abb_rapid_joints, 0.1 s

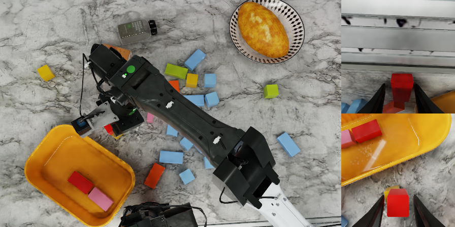R joints 46 148 138 -71 -28 -71, 312 135 48, -24 43 -87, 87 50 1, 48. L joints -74 94 52 -45 -7 104, 92 50 14, 13 0 -99, -3 100 -1, 50. Camera 152 -3 749, 25 -1 -97, -6 -100 0
T_ROB_R: MoveAbsJ [45.8,147.7,138.3,-70.6,-28.2,-71.4], vmax, fine, tool0;
T_ROB_R: g_MoveTo 48.2;
T_ROB_L: MoveAbsJ [-74.0,94.0,51.8,-45.4,-6.5,104.1], vmax, fine, tool0;
T_ROB_L: g_MoveTo 50.1;

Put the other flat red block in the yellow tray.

T_ROB_R: MoveAbsJ [46.0,149.7,139.4,-71.0,-27.7,-71.9], vmax, fine, tool0;
T_ROB_R: g_MoveTo 47.8;
T_ROB_L: MoveAbsJ [-73.9,94.7,51.5,-45.4,-6.3,104.7], vmax, fine, tool0;
T_ROB_L: g_MoveTo 37.5;
